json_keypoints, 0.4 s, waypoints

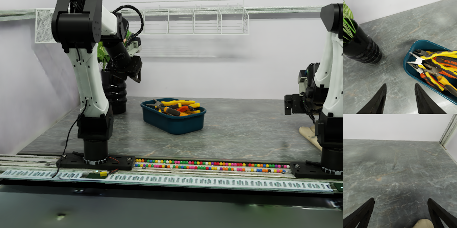R 377 -315 65, 90 3 -43, 3 -100 1, 92. L 334 272 169, 68 -15 -72, -29 -95 -7, 50. Camera -854 29 394, 96 8 -28, 9 -100 0
{"right": {"points": [268.1, -318.5, 116.5, 374.7, -259.4, 64.6, 378.5, -371.5, 66.0]}, "left": {"points": [252.5, 290.4, 255.1, 323.9, 238.6, 166.6, 344.3, 305.3, 171.6]}}

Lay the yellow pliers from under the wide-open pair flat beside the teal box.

{"left": {"points": [250.0, 269.0, 275.3, 289.8, 215.0, 171.4, 319.8, 266.8, 173.2]}}
